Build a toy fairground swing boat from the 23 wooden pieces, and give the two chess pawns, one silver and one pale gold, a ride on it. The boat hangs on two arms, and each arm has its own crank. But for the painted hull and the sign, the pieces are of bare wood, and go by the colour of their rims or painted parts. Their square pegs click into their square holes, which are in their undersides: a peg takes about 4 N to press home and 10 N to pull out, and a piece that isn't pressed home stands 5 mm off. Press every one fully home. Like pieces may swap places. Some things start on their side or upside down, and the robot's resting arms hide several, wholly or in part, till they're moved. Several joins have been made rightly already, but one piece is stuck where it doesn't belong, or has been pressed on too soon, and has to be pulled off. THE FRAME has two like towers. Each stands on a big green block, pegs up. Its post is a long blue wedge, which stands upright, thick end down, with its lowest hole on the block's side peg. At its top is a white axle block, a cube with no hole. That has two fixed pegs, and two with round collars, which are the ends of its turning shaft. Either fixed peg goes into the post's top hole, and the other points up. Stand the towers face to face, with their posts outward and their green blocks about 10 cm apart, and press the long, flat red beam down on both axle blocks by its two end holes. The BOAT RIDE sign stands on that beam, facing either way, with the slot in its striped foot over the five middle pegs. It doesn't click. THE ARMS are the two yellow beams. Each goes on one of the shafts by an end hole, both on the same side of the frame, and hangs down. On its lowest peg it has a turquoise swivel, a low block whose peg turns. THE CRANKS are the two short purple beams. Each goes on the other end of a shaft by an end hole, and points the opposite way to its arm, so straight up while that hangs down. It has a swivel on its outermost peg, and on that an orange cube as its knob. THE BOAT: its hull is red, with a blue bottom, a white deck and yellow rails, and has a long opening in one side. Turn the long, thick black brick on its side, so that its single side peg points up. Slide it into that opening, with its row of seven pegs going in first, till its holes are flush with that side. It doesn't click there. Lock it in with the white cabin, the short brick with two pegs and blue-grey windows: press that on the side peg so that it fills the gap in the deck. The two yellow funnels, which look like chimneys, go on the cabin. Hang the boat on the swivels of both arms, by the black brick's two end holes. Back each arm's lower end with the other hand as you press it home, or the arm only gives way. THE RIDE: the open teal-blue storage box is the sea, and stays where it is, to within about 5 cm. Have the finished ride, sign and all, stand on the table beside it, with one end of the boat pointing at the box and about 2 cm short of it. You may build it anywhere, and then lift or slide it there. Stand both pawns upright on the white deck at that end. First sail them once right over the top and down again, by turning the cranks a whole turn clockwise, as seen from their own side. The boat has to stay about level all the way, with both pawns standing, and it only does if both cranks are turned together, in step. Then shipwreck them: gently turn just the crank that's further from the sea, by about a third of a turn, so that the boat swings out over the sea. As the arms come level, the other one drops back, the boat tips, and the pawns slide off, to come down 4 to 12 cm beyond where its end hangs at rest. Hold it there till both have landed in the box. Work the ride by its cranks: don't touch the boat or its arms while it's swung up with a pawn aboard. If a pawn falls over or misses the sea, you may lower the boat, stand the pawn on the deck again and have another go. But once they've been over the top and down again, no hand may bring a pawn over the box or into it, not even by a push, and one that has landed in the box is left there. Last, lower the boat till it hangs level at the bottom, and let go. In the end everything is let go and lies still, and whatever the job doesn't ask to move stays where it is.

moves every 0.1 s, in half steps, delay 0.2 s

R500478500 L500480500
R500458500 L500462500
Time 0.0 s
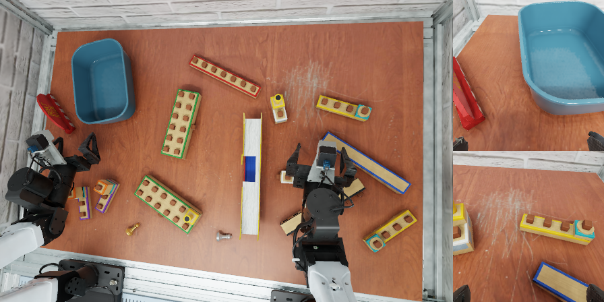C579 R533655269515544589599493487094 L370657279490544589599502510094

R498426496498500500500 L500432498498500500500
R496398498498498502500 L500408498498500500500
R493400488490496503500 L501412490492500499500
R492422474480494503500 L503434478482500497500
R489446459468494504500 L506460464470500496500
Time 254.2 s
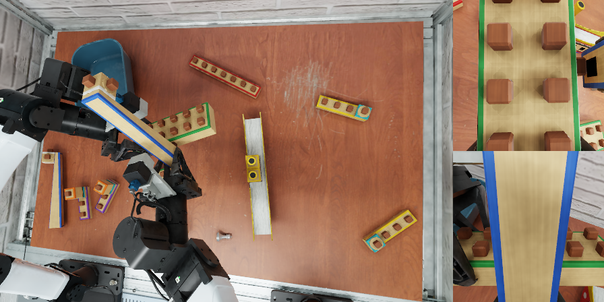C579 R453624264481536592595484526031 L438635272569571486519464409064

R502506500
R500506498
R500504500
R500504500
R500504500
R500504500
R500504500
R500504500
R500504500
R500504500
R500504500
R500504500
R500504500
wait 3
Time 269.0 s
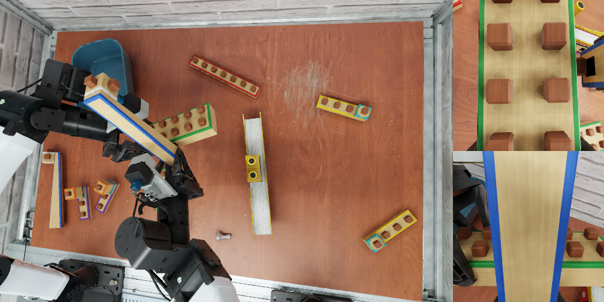C579 R453625264481536591595484526031 L438635271569571486518464408064

R502504500
R502506500
R502504498
R502506498
R502506498
R502506498
R502506498
R502506498
R502506498
R502506498
R502506498
R502506498
R502506498
R502506498
R502504500
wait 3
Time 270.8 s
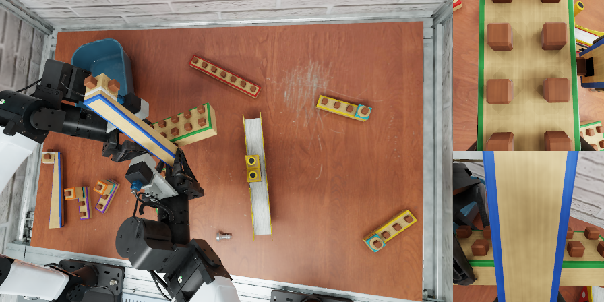C579 R453625264481536591595484526031 L438635271569571486518464408064

R500502500
R502502502
R500502502
R500502504
R500504504
R500502506
R500500506
R500498506
R498498506
R498496506
R499498508 L502500496
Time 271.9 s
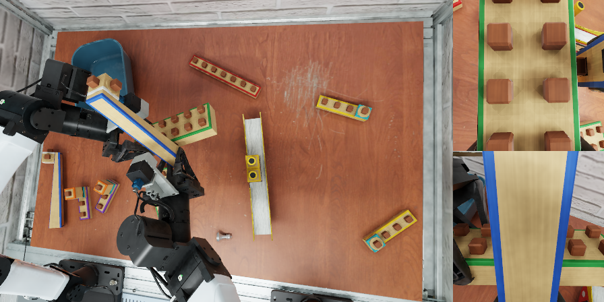C579 R454626264482537591595483526032 L438635271569571486518464408064

R499498510 L504498494498502498490
R497498510 L502498494
R497498510 L500498494
R495498508 L500500496498500500490
R494496506 L498502498
R496496506
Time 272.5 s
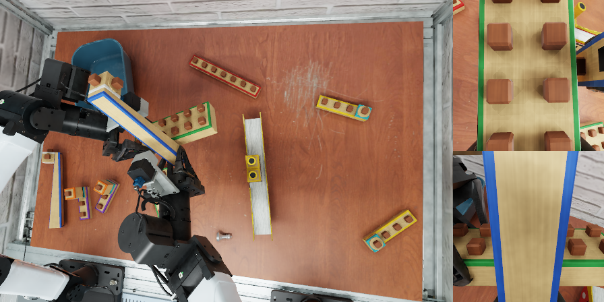C579 R454626265482536591595483525032 L438635272569571487519466408064

R496494504
R496494504 L500500496
R496494504 L500500496
R496494506 L500502494
R496494506 L500504494
R496494504 L500504494
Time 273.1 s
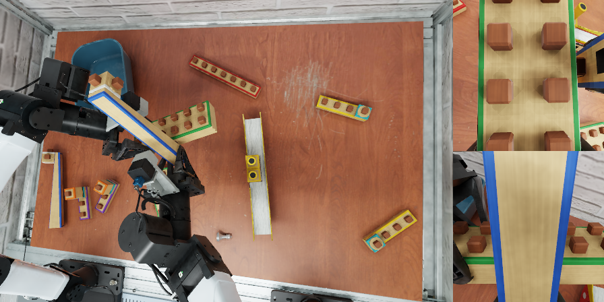C579 R454627265482536591595483526032 L438635272569571488519466408064

R496494504 L500504494
R496494504 L500504494
R496494504 L500504494
R496494504 L500504494
R496494504 L500504494
R496494504 L500504494
R498494504 L502504494
R498494504 L502504494
R500494504 L502502496
R500494502 L502504494
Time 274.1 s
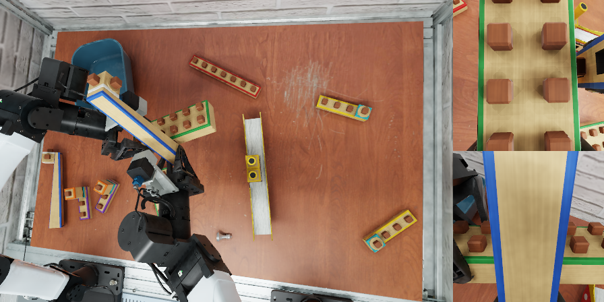C579 R453627265481537591595483526031 L438634273569571488519466408064

R500494502 L502504494
R502494502 L502502494
R502494502 L502502494
R502494502 L502504494
R502494502 L502504494
R502494502 L502504494
R500494502 L502504494
R502494502 L502504494
R502494502 L502504494
R502496502 L502504494
R502496502 L502502494
R504494494 L502502496
R503490488 L502502494
R505490484 L502502496
R507488480 L502502494
R510486475 L502502494
R512486475 L502502496
R512486473 L502502496
R510488475 L504502500
R510492475 L504502504
R510494475 L504504506
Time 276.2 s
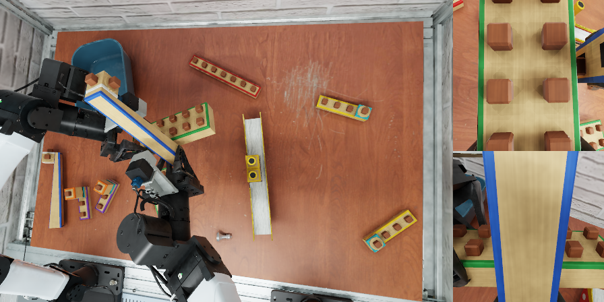C579 R453625265481536591595483526031 L438634271569571486519464408064

R510494475 L504504506
R508494475 L504504506
R509496477 L504504506
R509496477 L504504506
R511496477 L503504508
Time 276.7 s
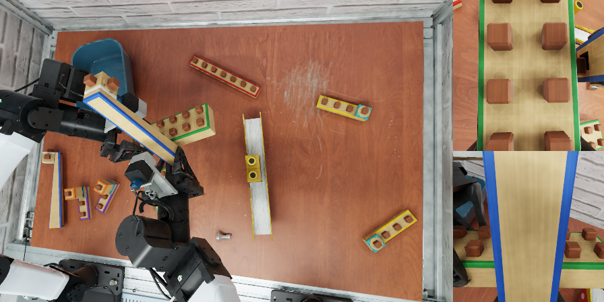C579 R453625264481536591595483526031 L438634271569571486518464409064

R511496477 L502504506
R509496479 L502504504
R509496479 L502504504
R509496479 L502504504
R509496479 L500504506
R509496479 L500504506
R509498481 L500504504
R507502488 L500504504
R506504494 L500504504
R504506498 L500504504
R502506498 L500504504
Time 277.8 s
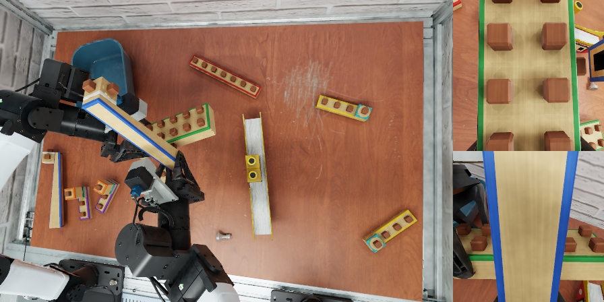C579 R454623262481536592595483526031 L438634271569571486518464408064

R502506498 L500504504
R502506498 L500504502
R502506498 L500504502
R502506498 L500504502
R502506498 L500504502
R502506498 L500504500
R502504498 L500504502
L500504502
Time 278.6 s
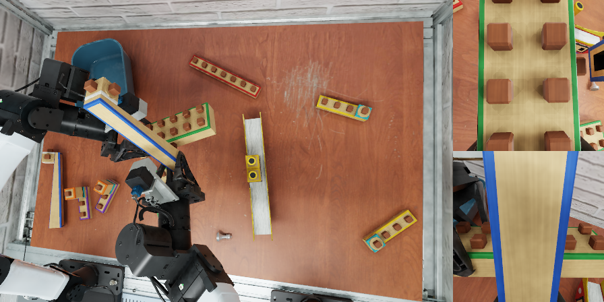C579 R455624262482536592595483526032 L438634271569571486518465408064

L500504500
L500504500
hold
R496500502 L500504500
R494500504 L500504500
R492500507
R491500509
R489500511502498502490
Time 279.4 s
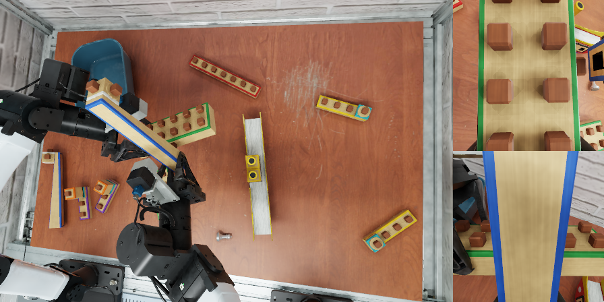C579 R455624262482536591595483525031 L438635271569571487518465408064

R489502513
R487502513
R487502515
R487502515
R487504517
R487504517
R487504517
R487504515
R487504515
R487502513
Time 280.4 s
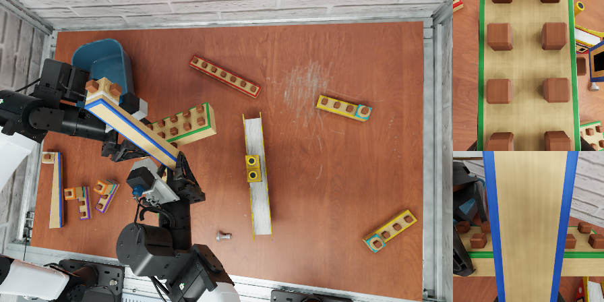C579 R454624262482536592595484525031 L438635271569571487519464408064

R489494511
R489494511
R489494511
R489494511
R489494511
R489494511
R489494511
R489494509
R492494507
R496494504
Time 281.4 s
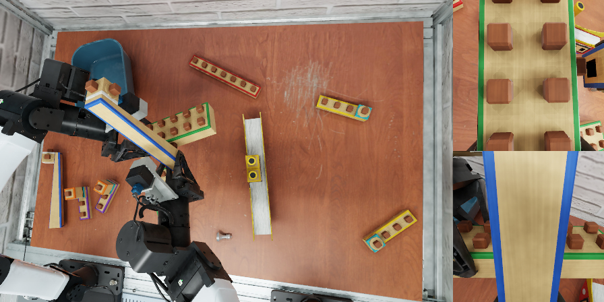C579 R453625262481536591595484526031 L438635271569571487519464408064

R500496504
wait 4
R504500502
R504500504
R504500504
R504500504500500498490
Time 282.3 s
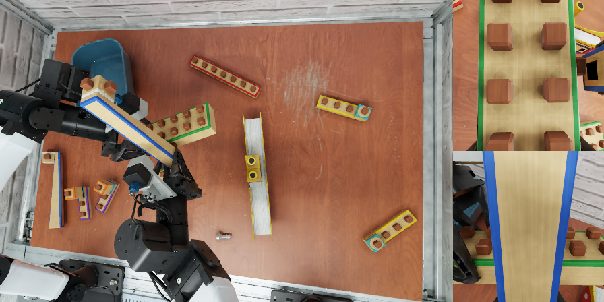C579 R452624263480535591595484527031 L438635271569571487519464408064

hold
hold
hold
hold
hold
